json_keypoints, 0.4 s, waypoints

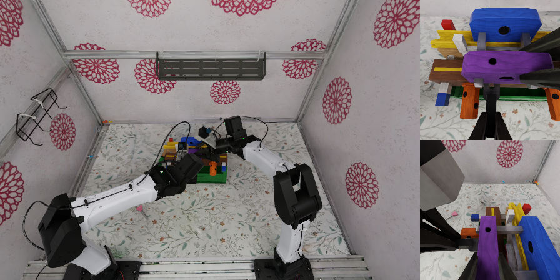R 378 2 215, 5 93 -36, 100 -4 3, 22. L 323 44 184, 74 -3 -67, -4 -100 0, 12. Camera -117 -51 881, 64 0 -77, -1 -100 -1
{"right": {"points": [371.4, -109.7, 258.1, 356.7, 2.8, 214.0, 398.5, 1.0, 215.1]}, "left": {"points": [234.0, 47.3, 264.7, 322.0, 27.9, 183.9, 323.3, 59.5, 183.9]}}

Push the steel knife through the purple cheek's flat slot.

{"right": {"points": [371.4, -109.4, 258.2, 367.4, 2.6, 214.4, 387.4, 1.8, 214.9]}, "left": {"points": [241.2, 48.1, 267.5, 330.8, 30.8, 188.2, 331.5, 60.2, 188.1]}}
